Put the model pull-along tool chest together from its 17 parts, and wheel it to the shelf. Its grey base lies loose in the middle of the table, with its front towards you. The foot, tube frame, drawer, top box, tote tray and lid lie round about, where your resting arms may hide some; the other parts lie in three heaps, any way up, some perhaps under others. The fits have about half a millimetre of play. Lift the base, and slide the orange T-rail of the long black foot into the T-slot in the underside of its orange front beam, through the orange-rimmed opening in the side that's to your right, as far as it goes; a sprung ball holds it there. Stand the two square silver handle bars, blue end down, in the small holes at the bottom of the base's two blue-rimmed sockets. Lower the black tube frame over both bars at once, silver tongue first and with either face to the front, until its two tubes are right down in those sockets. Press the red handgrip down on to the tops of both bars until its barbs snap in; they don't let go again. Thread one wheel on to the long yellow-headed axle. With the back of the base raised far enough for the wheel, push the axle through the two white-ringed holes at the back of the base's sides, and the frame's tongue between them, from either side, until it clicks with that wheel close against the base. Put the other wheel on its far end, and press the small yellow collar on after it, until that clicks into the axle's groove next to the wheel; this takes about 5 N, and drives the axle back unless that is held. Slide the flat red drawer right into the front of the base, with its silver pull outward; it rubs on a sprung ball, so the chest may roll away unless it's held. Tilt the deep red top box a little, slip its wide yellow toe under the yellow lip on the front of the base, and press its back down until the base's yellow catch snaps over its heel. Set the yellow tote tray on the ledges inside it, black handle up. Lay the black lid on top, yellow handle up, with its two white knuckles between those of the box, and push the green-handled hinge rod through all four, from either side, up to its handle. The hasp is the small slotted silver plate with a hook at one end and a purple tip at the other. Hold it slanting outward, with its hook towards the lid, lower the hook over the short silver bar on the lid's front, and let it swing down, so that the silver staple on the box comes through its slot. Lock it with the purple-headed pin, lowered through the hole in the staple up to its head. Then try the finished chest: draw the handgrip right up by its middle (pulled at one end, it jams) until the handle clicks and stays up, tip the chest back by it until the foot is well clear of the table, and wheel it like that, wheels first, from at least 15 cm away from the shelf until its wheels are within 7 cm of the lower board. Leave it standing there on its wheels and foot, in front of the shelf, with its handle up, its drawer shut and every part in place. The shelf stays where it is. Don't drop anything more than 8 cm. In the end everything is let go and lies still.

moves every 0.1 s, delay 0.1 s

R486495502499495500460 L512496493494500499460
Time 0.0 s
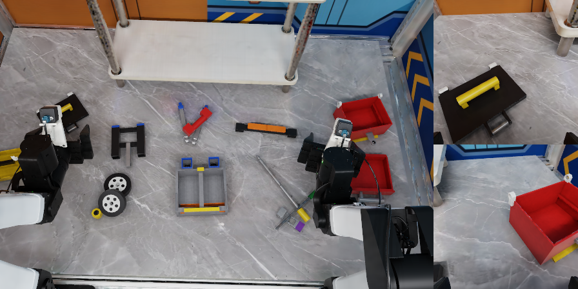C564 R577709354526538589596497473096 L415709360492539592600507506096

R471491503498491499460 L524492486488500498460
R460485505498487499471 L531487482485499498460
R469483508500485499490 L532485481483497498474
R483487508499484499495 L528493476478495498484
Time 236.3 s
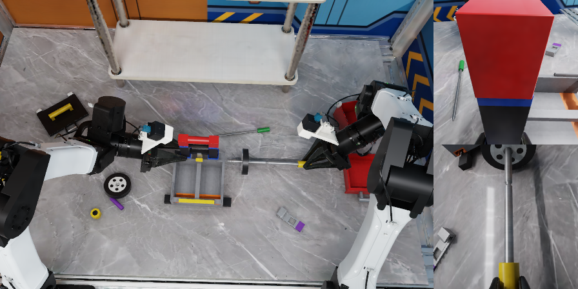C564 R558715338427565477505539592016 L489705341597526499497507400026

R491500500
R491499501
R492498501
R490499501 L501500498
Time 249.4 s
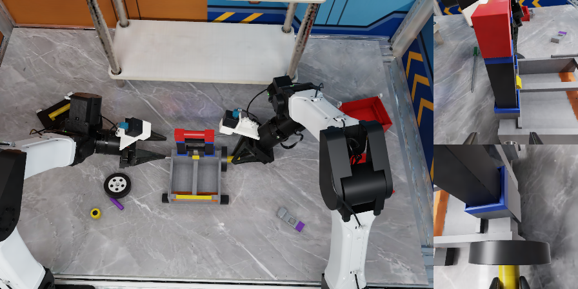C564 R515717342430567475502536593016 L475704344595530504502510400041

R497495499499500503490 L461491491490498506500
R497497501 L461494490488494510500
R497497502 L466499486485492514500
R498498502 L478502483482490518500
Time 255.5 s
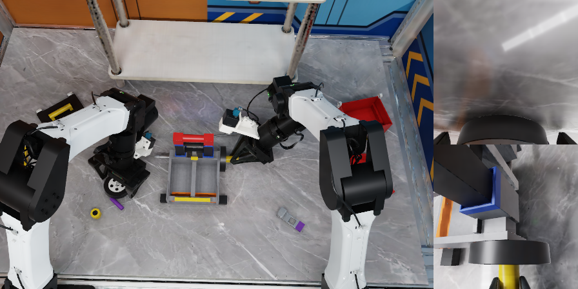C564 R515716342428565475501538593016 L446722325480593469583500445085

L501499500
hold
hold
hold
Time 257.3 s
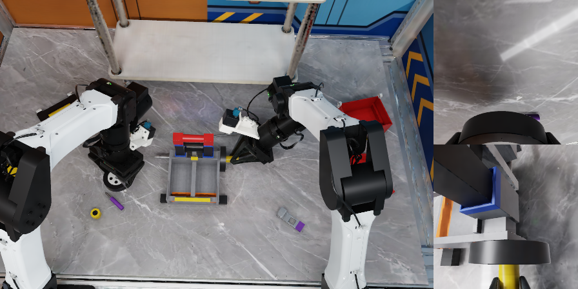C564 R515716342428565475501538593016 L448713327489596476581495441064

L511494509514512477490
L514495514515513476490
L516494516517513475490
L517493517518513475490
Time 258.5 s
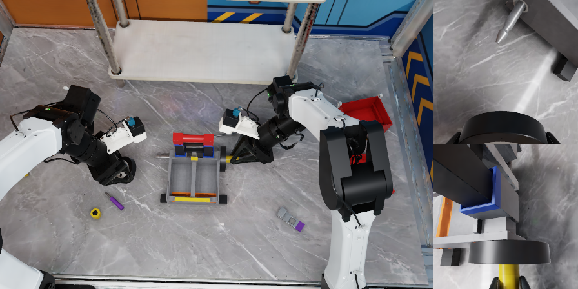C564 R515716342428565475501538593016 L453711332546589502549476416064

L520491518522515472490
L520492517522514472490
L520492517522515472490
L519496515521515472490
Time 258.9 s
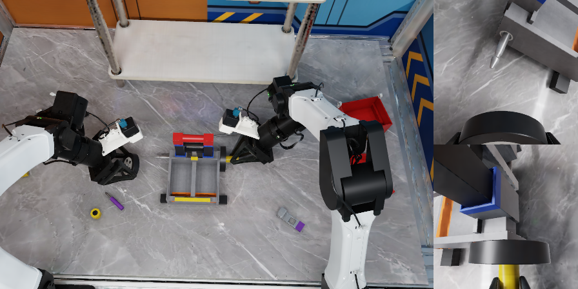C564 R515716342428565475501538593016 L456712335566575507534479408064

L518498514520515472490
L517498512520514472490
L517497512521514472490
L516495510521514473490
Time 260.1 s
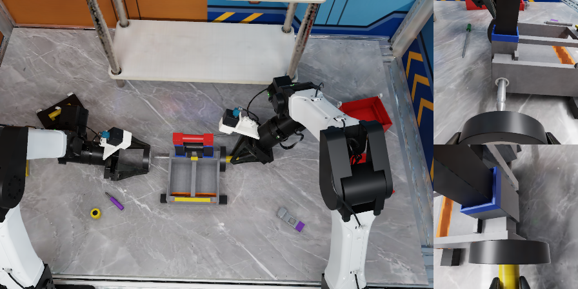C564 R515716342428565475501538593016 L465716342597526501500501400064

L501492503507502494490
L501493502505502494490
L501494501504501494490
L501495501503501496490
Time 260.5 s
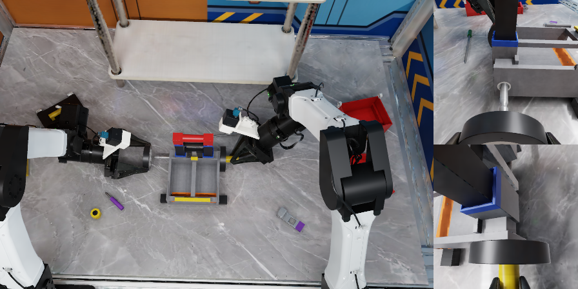C564 R515716342428565475501538593016 L465715342597523500499505400064

L500497501502501497490
hold
hold
hold
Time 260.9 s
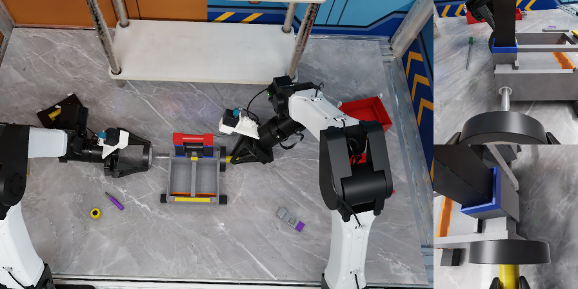C564 R515716342428565475501538593016 L466714343598520500498508400064

hold
hold
L503501499499499501490
L505502498499498501490
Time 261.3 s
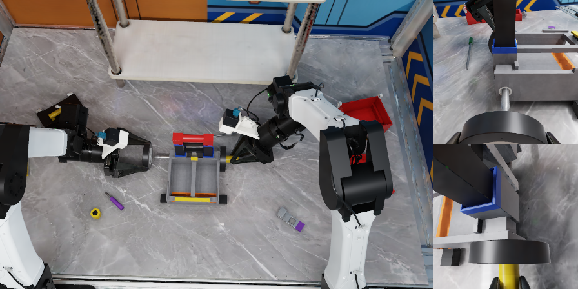C564 R515716342428565475501538593016 L466714343598519500498508400064

L505502497
L503501498
L503497501
L503497500
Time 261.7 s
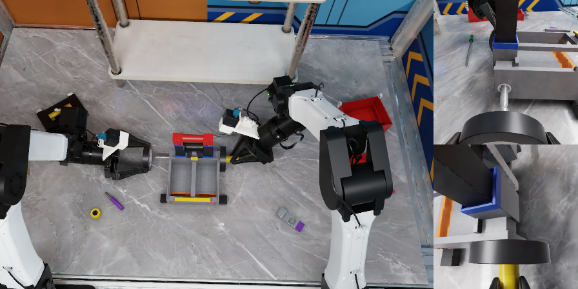C564 R515716342428565475501538593016 L466716342598519501500505400064

L502498499
L502498498
L502498498
L502498500
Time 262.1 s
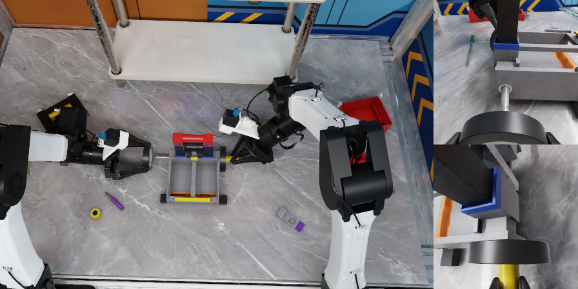C564 R515716342428565475501538593016 L466715342598519501501505400064

hold
hold
hold
hold
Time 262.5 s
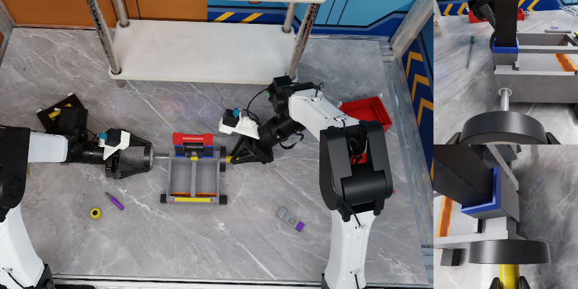C564 R515716342428565475501538593016 L466715342598520502501506400064

hold
hold
hold
L502500500
L504500499
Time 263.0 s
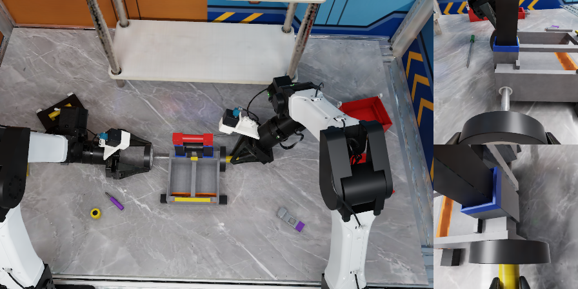C564 R515716342428565475501538593016 L466715343598520502501506400064

L506500499
L507500500
L509499502
L512499503
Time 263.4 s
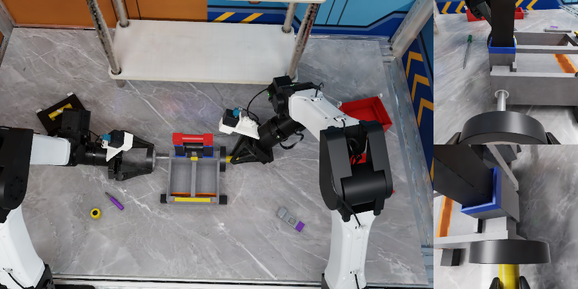C564 R515716342428565475501538593016 L468715342598520501500505400064

L514499502
L517499501
L516499501
L514499502
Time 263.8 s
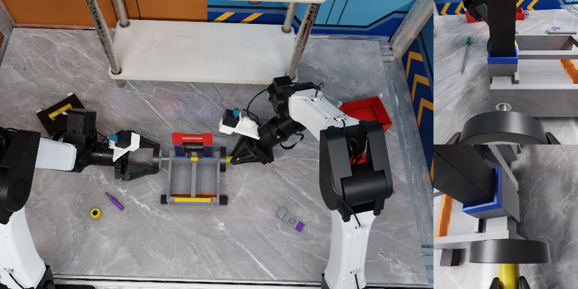C564 R515716341428565474501538592016 L472715342598520502500506400064

L511499502
L510499502
L510500502
L510500502501501499490
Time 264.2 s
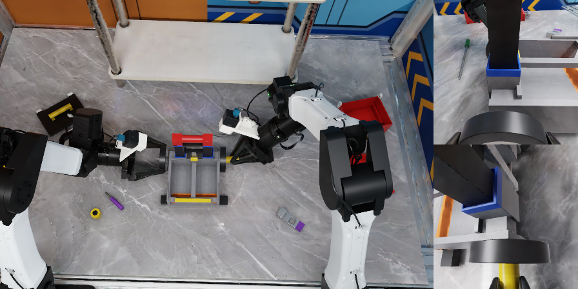C564 R515716341428564474501538592016 L476715342598521502501506400064

L509501501
L505501502
R501501501 L503502501
R501502501 L503502501
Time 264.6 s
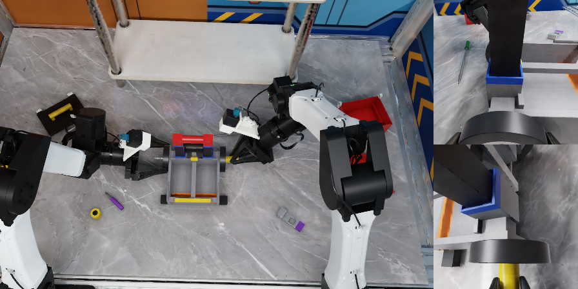C564 R514716341428564474501538593016 L477715342598521502501506400064

L503502501
L503502500
L503502500
L503502500
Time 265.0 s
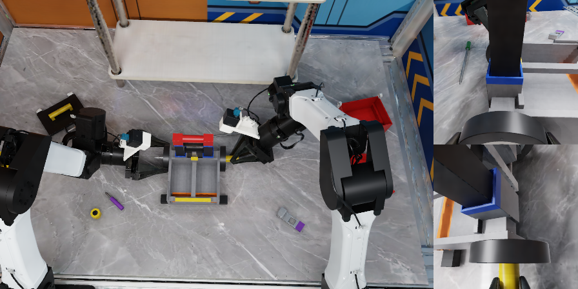C564 R515716342428564475501538593016 L478715342598521502501507400064

L502502499
L501501499
hold
hold
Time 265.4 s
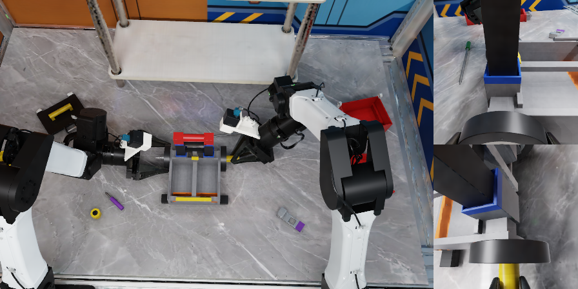C564 R515716342428565475501538593016 L478715342598520502501507400064

hold
hold
hold
L501499499500500500514
L501499499500500500512
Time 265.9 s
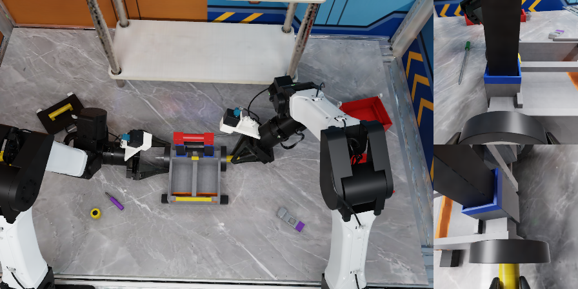C564 R515716342428565475501538593016 L478715342598520502500507400065

L500499499500500500509
hold
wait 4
R498500499 L494499501
R498500500 L488497501
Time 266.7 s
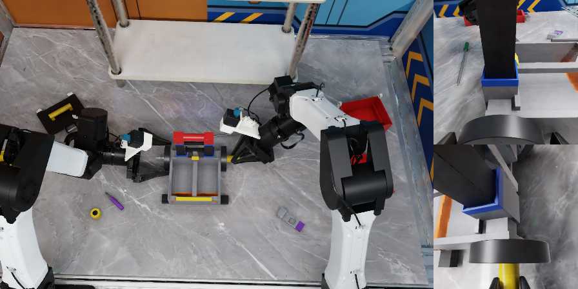C564 R515716342428565475501537593016 L478715342598520501500506400075

R498500499 L483496502501499501500
L480494504
L468489504502498500500
L459487503502498500500
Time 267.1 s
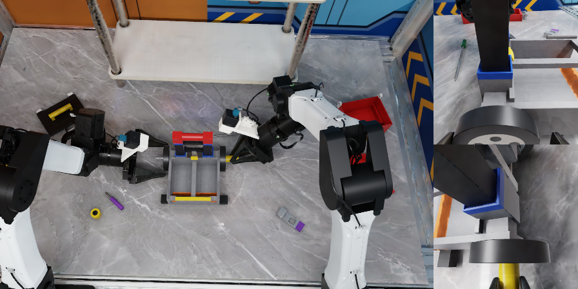C564 R514716342428565475501537593016 L475715341598520500499505400075

L466488502
R500503500 L473490493500499507500
R500506500 L480493484499500513500
R500506500 L483493481498499520500
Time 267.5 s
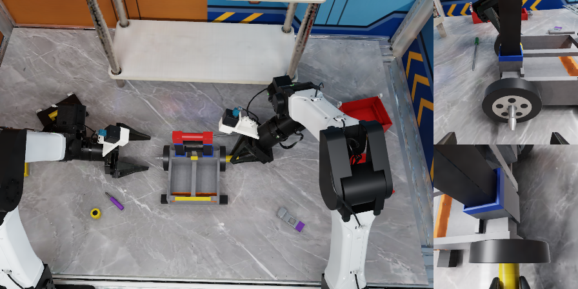C564 R514716342428565475501537593016 L466712343598522503501508400075

R500504499 L484496481498498526500
R500502499 L483501481497497530500
R501502498 L483504481496497532500
R501502498 L483506480495497532468
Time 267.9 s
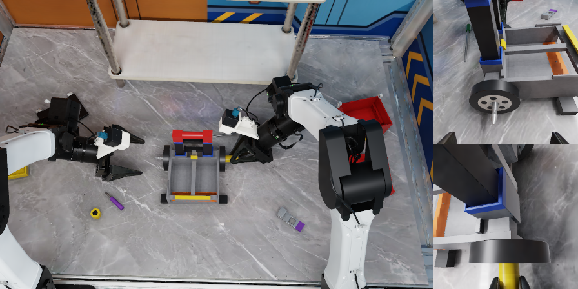C564 R514717342428565475501537593016 L463708338591541504500509400075

R501502498 L482507480495497533468
R501502498 L481505481496497533483
R501502498 L479504482496496533500
R501502498 L478503483496495533500
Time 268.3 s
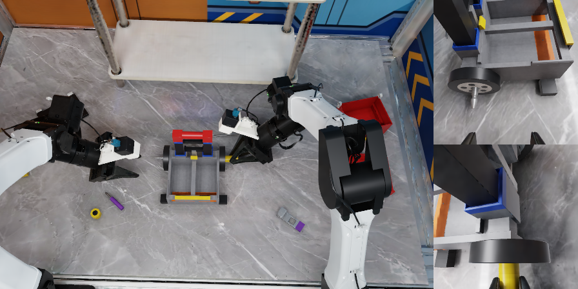C564 R514717342428565475501537593016 L461708332577564503497509400044

R501501498 L477502483495494534500
R501501499 L476501483495494534500
L475500483496494534500
L473499482497493534500
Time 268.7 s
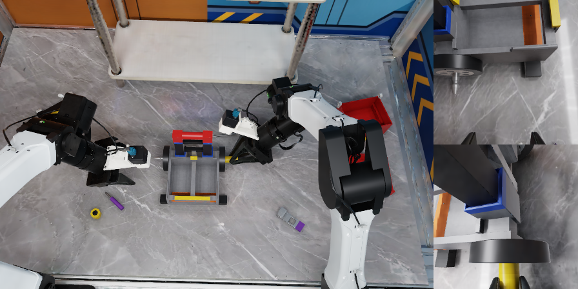C564 R514717342428564475501537593016 L458707327556583502495506400044

L472498482497493534500
L472497483498493534500
L471495484498493534500
L470494484499493534500
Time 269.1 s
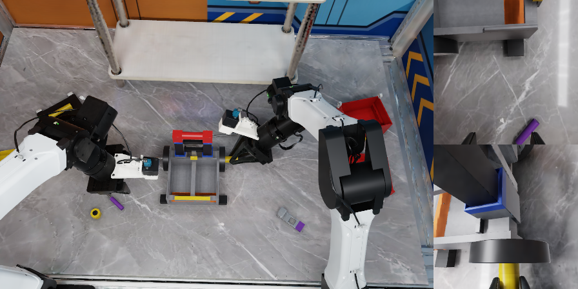C564 R514717342428564475501537593016 L456706322531595501494503400044

L470493484499493534500
L469493484499493534500
L469494484499493535500
L468495484499493536500
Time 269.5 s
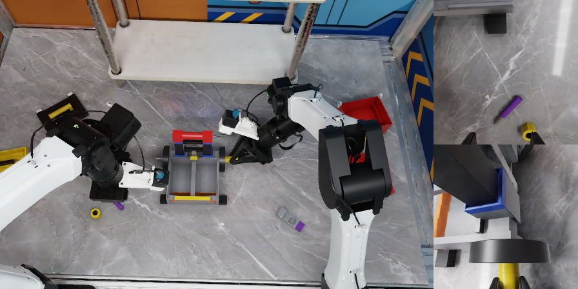C564 R514717342428564475501537593016 L453703317505600502495502400044

L468494483499493536500
L468492485500494536500
L469491487500494536500
L470497491501495528500
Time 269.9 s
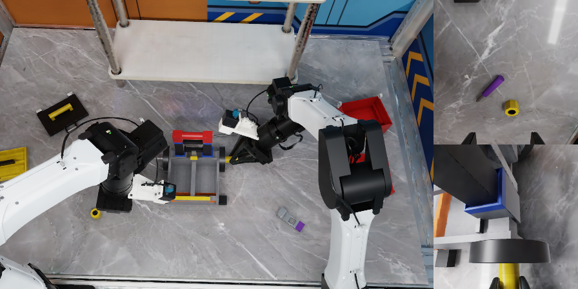C564 R514717342428564475501537593016 L451703311478597500497499400044

L471502495502496520500
L472504497502497514500
L475504498501498512500
L478504500501498510500
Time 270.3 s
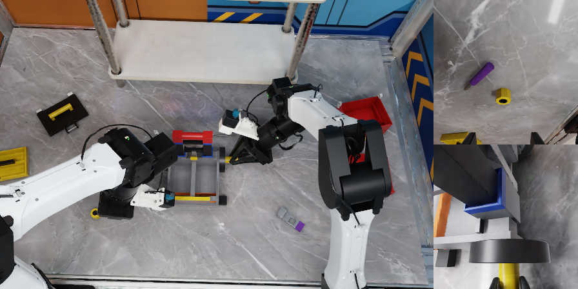C564 R514717342428564475501538593016 L447705308464593499500498400044

L481504503502499508500
L480506502502499508500
L480506503502500507500
L480506504502499507500
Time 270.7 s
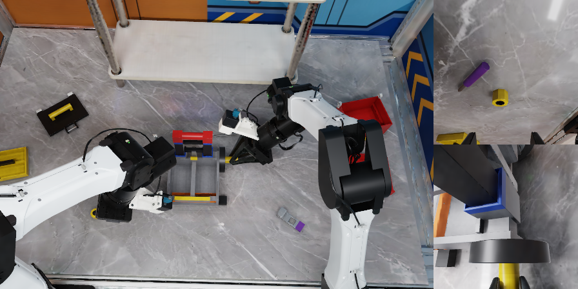C564 R514717342428564475501538593016 L446707308463593498500498400044

L482503505502500507500
L484500505502500507500
L484498504502500507500
L484498503501500507500
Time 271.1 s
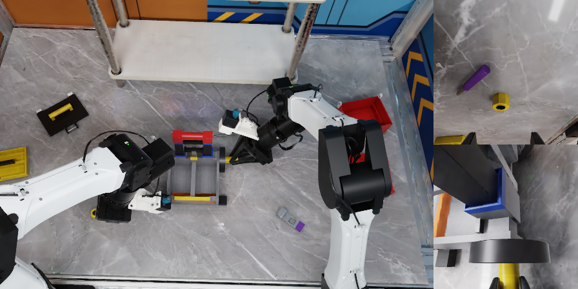C564 R514717342428564475501538593016 L445709308463593499501499400044

L483498502501500507500
L483498502501500507500
L485498502501500506500
L490497501500501505500
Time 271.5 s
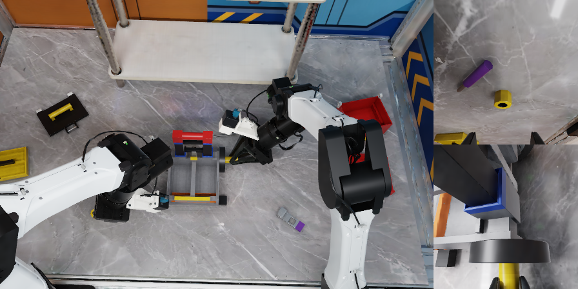C564 R514717342428564475501538593016 L443709309461592500502500400044

L494497499499501503500
L496498498
L498499498
L499499498
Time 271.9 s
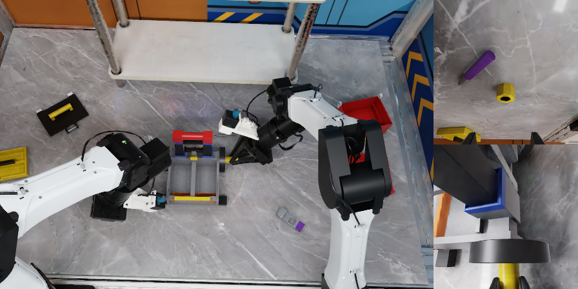C564 R514717342428564475501538593016 L441708309458591500501501400044

hold
hold
hold
hold
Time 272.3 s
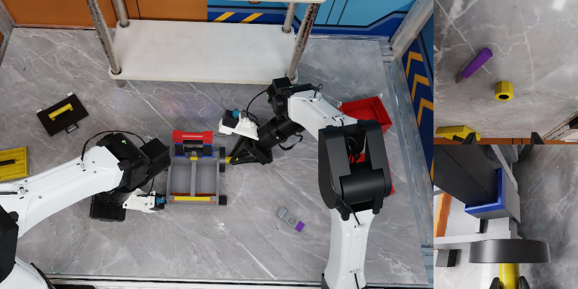C564 R514717342428564475501538593016 L441708309457590500501500400044

L496512500
L492522500
L491526501
L495524505503500497500
L499521508504501496500
